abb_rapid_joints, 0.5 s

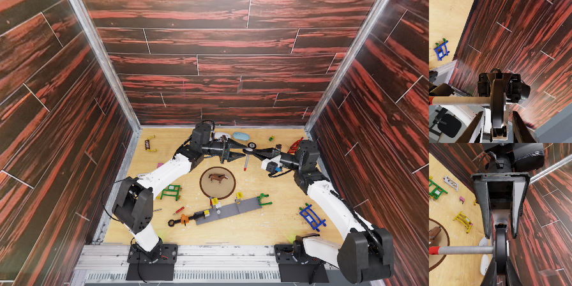R joints 8 70 47 11 -59 -68, 312 -118 312, 39 92 -10, 51 -13 85, 12. L joints -33 97 76 7 56 -108, 317 -62 317, 1 -99 -14, 51 -12 85, 30. Camera -114 51 911, 62 0 -78, 0 -100 0
T_ROB_R: MoveAbsJ [8.3,69.8,47.5,11.5,-58.8,-67.7], vmax, fine, tool0;
T_ROB_R: g_MoveTo 11.7;
T_ROB_L: MoveAbsJ [-32.7,97.2,76.4,6.7,55.7,-108.2], vmax, fine, tool0;
T_ROB_L: g_MoveTo 29.8;

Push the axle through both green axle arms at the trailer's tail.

T_ROB_R: g_MoveTo 0.0;
T_ROB_L: MoveAbsJ [-29.3,94.6,74.5,4.3,59.0,-106.9], vmax, fine, tool0;
T_ROB_L: g_MoveTo 30.5;
